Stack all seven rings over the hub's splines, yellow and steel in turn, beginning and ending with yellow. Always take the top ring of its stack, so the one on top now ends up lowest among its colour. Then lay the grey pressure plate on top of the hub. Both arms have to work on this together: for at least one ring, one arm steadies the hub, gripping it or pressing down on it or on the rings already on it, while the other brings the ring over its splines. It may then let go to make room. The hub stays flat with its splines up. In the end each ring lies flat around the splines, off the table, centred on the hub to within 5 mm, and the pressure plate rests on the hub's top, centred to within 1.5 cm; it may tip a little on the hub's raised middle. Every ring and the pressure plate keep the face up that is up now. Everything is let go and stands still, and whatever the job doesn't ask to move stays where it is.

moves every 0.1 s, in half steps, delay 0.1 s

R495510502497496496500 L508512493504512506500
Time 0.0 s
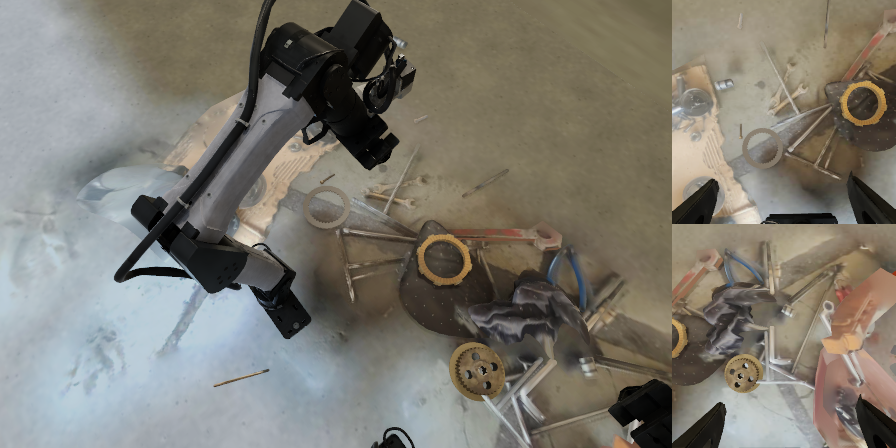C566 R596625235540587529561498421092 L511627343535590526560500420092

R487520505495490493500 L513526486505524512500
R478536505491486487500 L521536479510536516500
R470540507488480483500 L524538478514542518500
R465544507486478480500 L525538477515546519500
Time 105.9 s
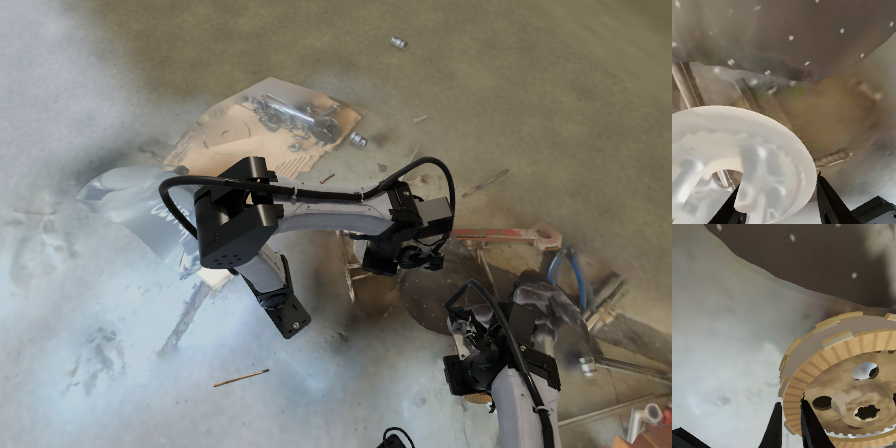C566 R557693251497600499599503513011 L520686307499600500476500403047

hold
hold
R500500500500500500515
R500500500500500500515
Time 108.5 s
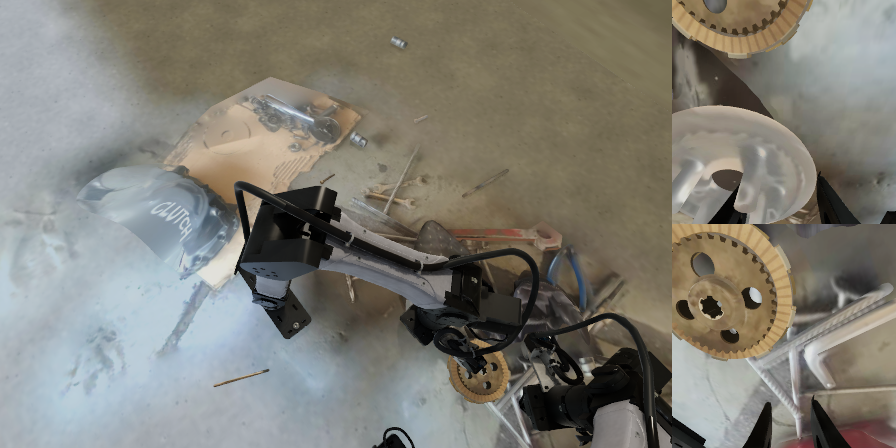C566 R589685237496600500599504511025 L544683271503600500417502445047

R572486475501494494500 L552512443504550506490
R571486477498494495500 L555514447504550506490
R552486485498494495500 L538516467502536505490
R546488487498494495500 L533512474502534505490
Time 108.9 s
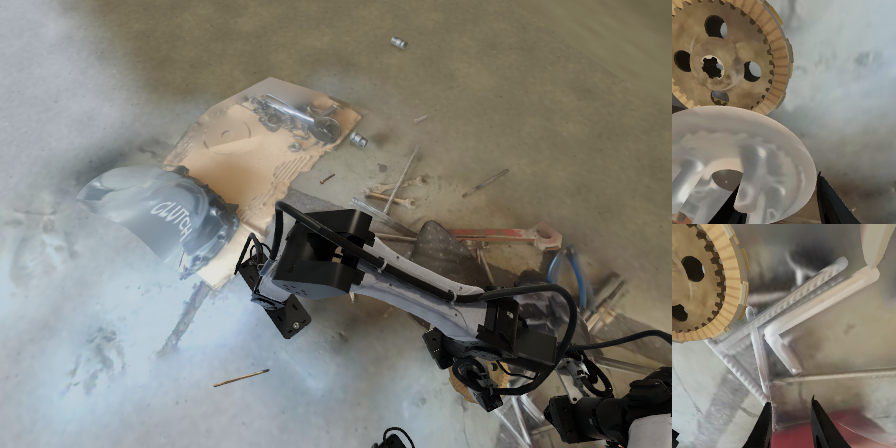C566 R598685234497600500599503512025 L552683263503600500407503463047

R542488487500496496500 L531508477503532508490
R543488485 L536506473504532506490
R537488487 L529510476504528506490
R534488490 L522510482504524506490
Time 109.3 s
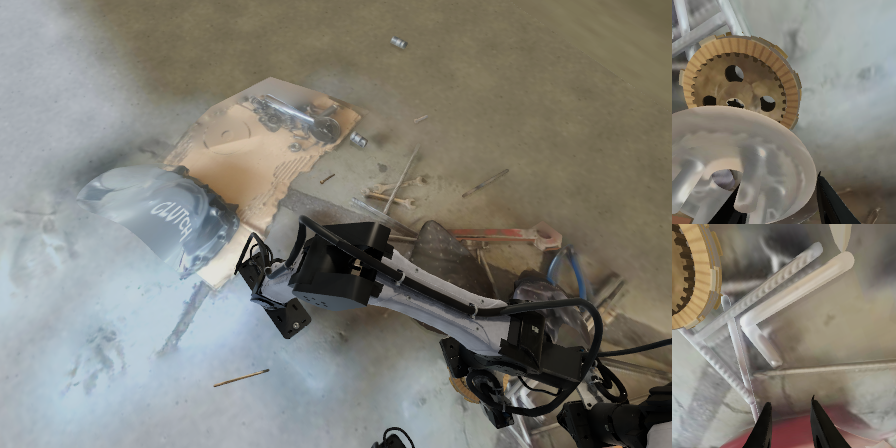C566 R602685232497600501599503512025 L558681258504600500403503477047

R531488491 L519510489504520506490
R523488494 L510514494504514506490
R516488494 L505524498504510506490
R512486497 L500532500503506508490
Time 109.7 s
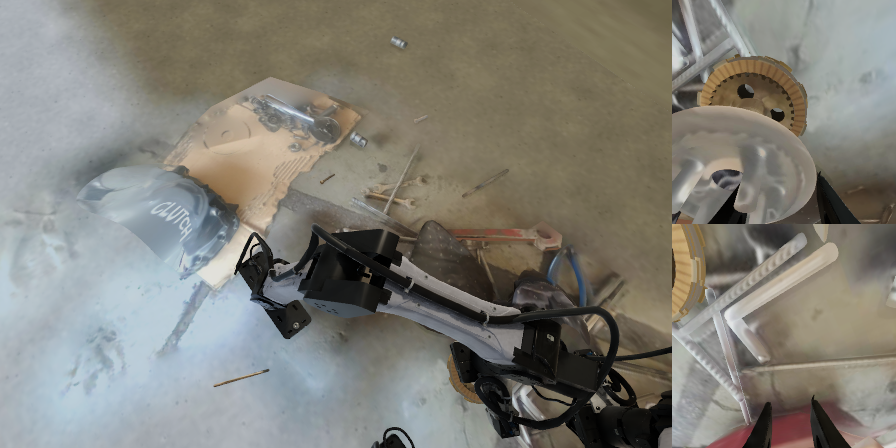C566 R605685232498600501599502513025 L560680257503600500401503484047

R511488496 L500538500503506508490
R512488497 L500538500504504506490
R512488497 L500536500504504506490
R511490496 L494538504505502509490
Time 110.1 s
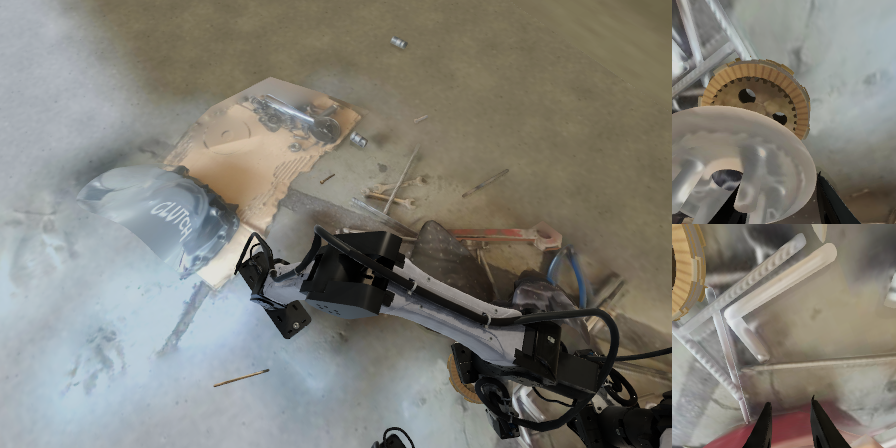C566 R605684232498600501599502513025 L561681256504600500401504485047

R506494496 L491538505504502511490
L491538505504502511490
L491536505505502509490
L491536505505502509490
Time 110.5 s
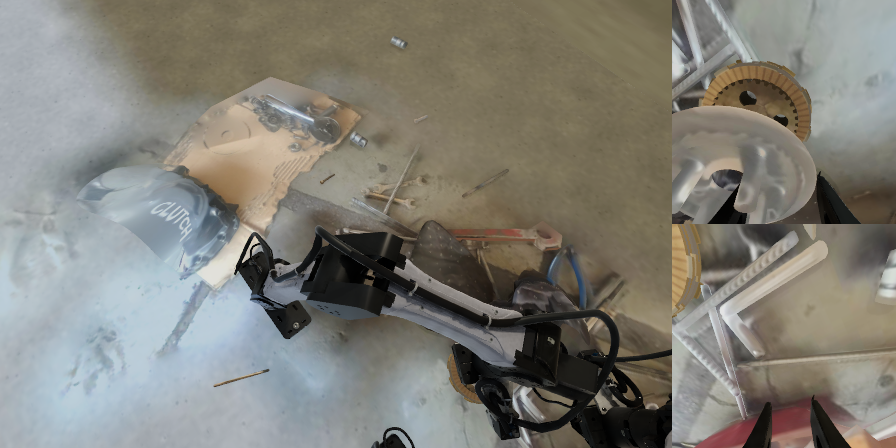C566 R606683231499600500599501513025 L562682256504600500401504485047

L488536505504502511490
L488536505504502511490
L488532505505502509490
L490522506504502506490
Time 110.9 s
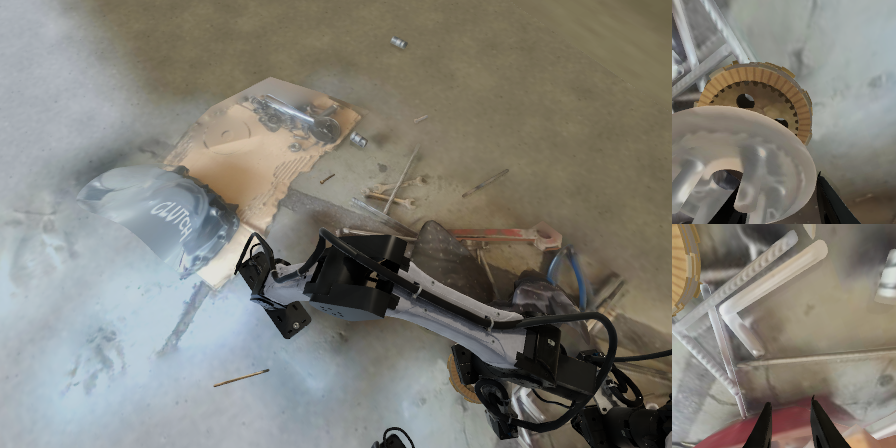C566 R606683231499600500599501513025 L561685256501600501401501486047

L494510504
hold
hold
hold
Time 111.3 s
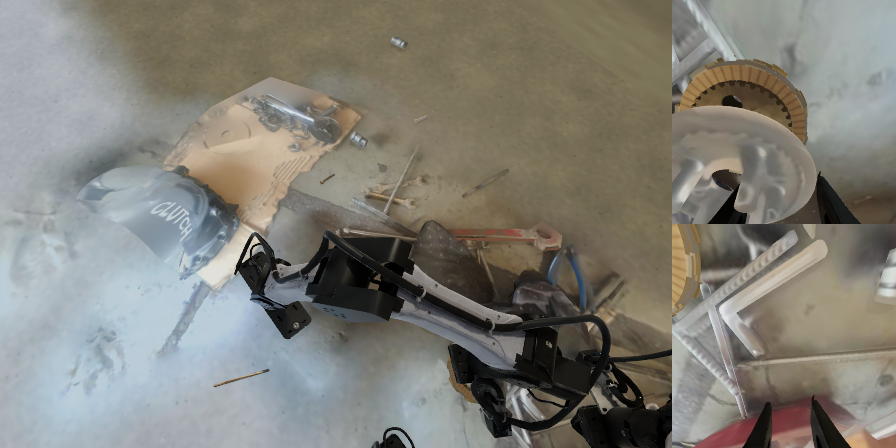C566 R606683231499600500599501513025 L560686257500600501401500486047

hold
L501504494
L503508486
L503512481
L503514479
L505508485
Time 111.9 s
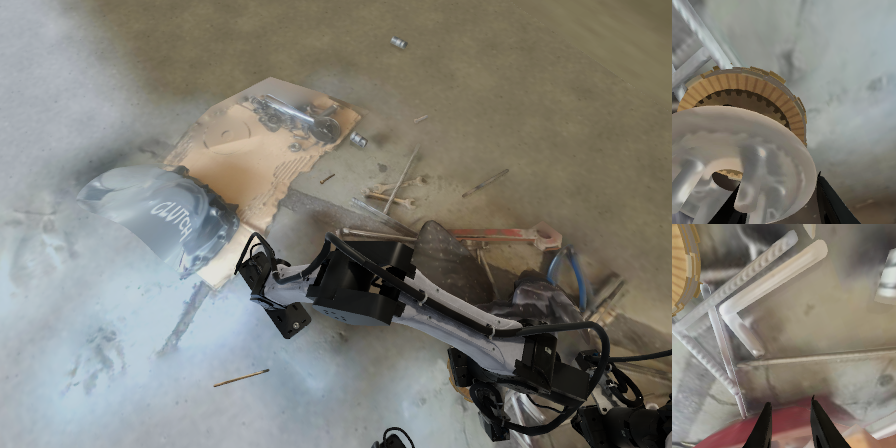C566 R606683231499600500599501513025 L560689254499600502401500489047

L507504486
L510502485497494496490
L511504483497494496490
L509502487498494499490
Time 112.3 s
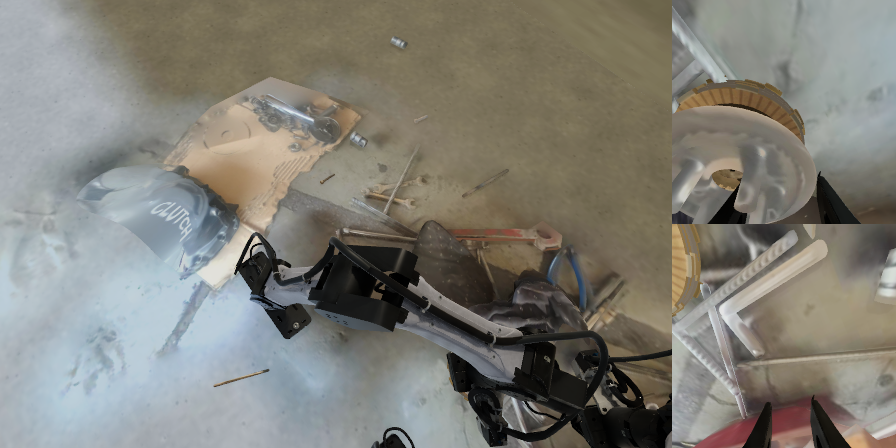C566 R606683231499600500599501513025 L560690253500600502401500489047

L506504492498494499490
L507502495498494499490
L507500495497494496490
L507500495498494499490
